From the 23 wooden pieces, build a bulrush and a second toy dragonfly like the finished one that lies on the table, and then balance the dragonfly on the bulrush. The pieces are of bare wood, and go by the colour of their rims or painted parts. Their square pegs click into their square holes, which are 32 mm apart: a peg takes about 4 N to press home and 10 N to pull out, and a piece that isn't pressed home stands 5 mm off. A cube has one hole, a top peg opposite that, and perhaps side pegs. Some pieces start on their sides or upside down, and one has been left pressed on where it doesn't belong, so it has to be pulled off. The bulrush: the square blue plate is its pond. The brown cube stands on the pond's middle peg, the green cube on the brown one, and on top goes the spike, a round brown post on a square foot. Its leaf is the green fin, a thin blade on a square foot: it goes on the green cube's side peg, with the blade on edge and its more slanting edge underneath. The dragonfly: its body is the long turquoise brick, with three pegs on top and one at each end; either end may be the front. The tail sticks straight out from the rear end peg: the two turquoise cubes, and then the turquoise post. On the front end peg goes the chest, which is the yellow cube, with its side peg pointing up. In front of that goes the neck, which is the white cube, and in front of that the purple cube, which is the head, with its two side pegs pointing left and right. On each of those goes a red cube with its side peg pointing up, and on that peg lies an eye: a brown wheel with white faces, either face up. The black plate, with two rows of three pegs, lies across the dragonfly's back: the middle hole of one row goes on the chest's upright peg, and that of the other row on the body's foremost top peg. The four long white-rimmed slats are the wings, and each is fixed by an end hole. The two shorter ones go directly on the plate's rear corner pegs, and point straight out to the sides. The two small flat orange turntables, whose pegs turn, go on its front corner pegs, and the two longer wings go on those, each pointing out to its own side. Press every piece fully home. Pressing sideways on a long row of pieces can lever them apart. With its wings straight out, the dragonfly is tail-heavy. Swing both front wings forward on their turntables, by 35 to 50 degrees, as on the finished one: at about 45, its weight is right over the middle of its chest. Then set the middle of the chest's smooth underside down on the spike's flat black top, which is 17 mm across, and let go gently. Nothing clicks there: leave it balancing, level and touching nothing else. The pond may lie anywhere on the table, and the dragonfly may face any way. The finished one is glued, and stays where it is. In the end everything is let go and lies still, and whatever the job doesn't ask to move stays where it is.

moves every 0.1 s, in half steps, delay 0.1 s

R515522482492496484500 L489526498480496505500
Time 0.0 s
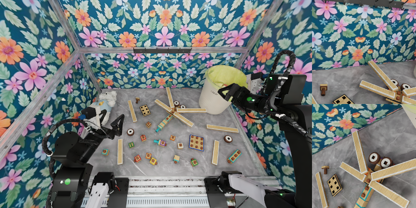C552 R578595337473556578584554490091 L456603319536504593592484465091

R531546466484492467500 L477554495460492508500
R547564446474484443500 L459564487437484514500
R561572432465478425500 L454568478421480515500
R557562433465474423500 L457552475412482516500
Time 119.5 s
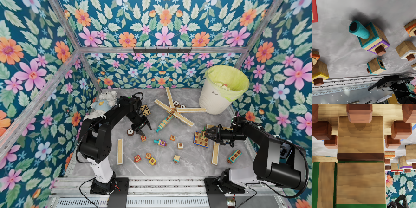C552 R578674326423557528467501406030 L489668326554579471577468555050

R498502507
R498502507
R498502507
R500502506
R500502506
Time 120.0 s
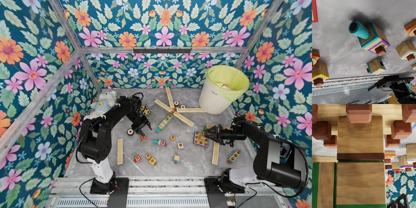C552 R578674327422556528467501406030 L489668326554579471577468555050

R499502504
R501502504
R503502503
R503502503
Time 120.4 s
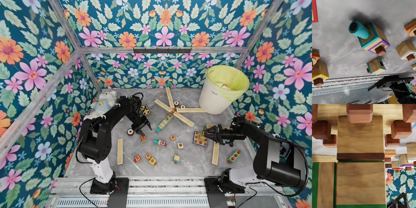C552 R577674327422556528467501406030 L489668326554579471577468555050

R503502503
R503502503
R503502503
R503502501
R503502503
R503502503499500498529 L480500496500502500500
R503502501499500498529 L461500492502506499500
R503500497497500499525 L432500492
R499492490498498501500 L412500491501504502500
R506476475497496503500 L418496490499502503500
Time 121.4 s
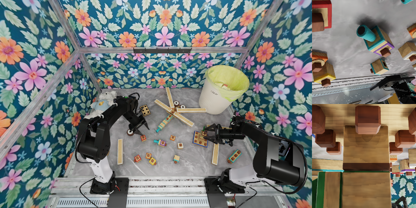C552 R578676328423558527468501405058 L483669326555579471577467555050

R512464462496492506500 L432496488
R541444465501490502500 L457494485
R564430471508490497500 L469496485501504502500
R527420486527462480500 L483496487
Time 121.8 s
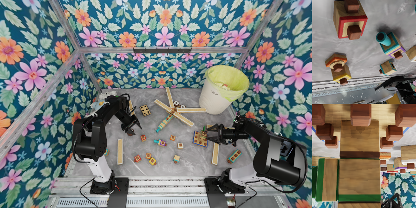C552 R582672326423559526471503404058 L473669327555579472576467556050

R477414493541432465500 L488496489
R418430497554406456500 L492496490
R399448497566396454500 L492496490
R401470490571396456500 L492496490
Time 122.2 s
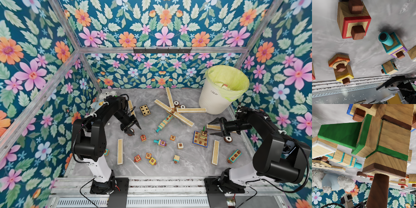C552 R579662329428568514507527404058 L472669327555579472576467556050

R411482493575394459500 L492496490
R420488501580394462500 L492496490
R424488506586392466500 L495498493
R425492505589390469500 L497500497
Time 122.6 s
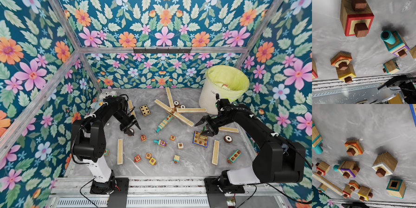C552 R561662326439579499562547438058 L471668326554579472577467555050

R427492504590388473500
R426494507591388477500
R426498507593388480500
R425504505594388484500
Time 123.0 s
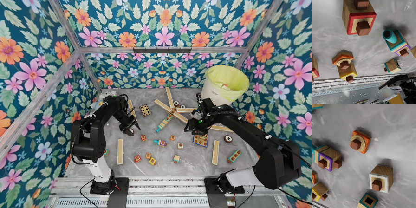C552 R547665324451587499587549503058 L471668325554579471577468555050

R426514500594388484500
R421520492591392487500
R412522491588394492500
R419526482575410497500
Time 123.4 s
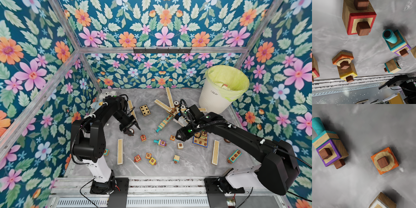C552 R534671320457590507569528567058 L471668325554579471577468555050

R428530474564422501500
R446532485543448502500
R459530497529466505500
R470520512518484504500
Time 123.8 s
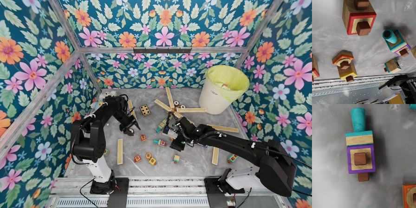C552 R524679313456589512537506593058 L471668325554579471577468555050

R483520512510492503500
R490508508506494504500
R495500504504496505500
R498496501504496505500
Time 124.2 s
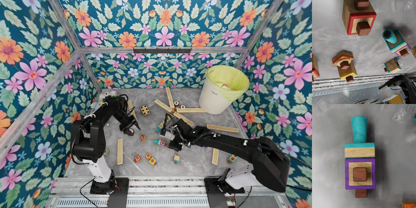C552 R521682315456589514533501594058 L471668325554579471577468555050

hold
hold
R499496498
R499494498
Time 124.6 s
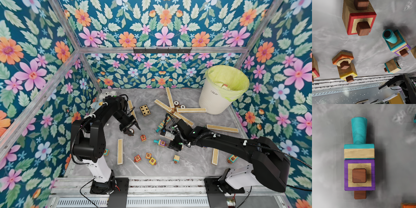C552 R521683315455588515533501595058 L471668325554579471577468555050

R498492501
R498490501
R498490501
R498492501
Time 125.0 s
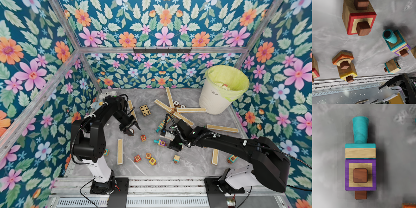C552 R521683315455588515532500595058 L471668325554579471577468555050

R498494501
hold
hold
hold
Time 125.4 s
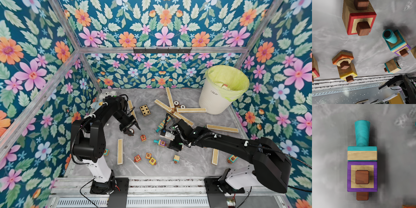C552 R521682314454587515531501595058 L471668325554579471577468555050

R486508509502502499500
R472518518504504501500
R468544518502504499500
R467568514499504496500
R470566511
R476556510
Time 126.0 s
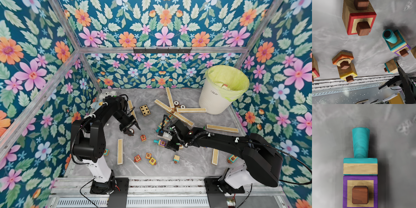C552 R517687316454587514531501595058 L471668325554579471577468555050

R482542508501504497500
R486536507
R492534503498504494500
R497532499497504492500
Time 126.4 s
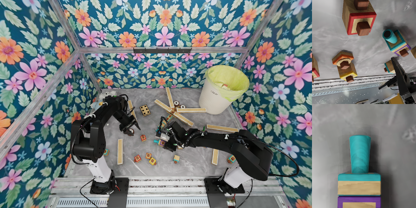C552 R514692317453587515531500595058 L471668325554579471577468555050

R499526498497504492500
R499522498498504494500
R500518500498504494500
R500518500498504494500
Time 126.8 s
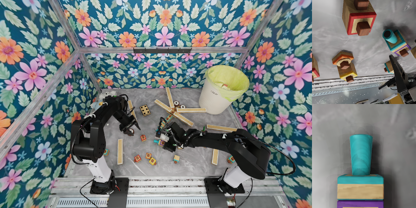C552 R514693317454587515531500595058 L471668325554579471577468555050

R502518499498504494500
R502518499498504494500
R500516500
R500508500
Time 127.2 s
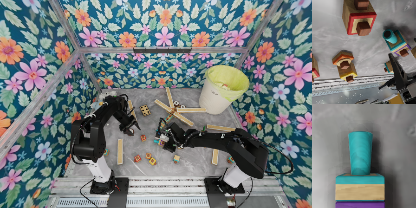C552 R514695317455588514531501595058 L471668325554579471577468555050

hold
R497498503
R497498503
R496498501
